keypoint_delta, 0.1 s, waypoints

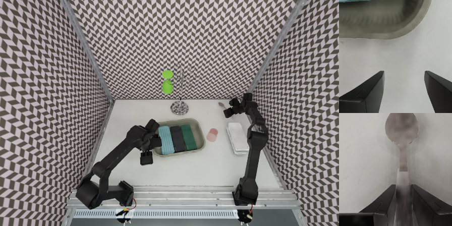R 466 839 719, -28 79 55, 89 0 46, 12. L -132 734 345, -4 98 20, 15 20 -97, 40. Camera 877, 0 77 64, 100 1 0

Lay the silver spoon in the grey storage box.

R499443493512500506490500495 L502500500497502496495499504
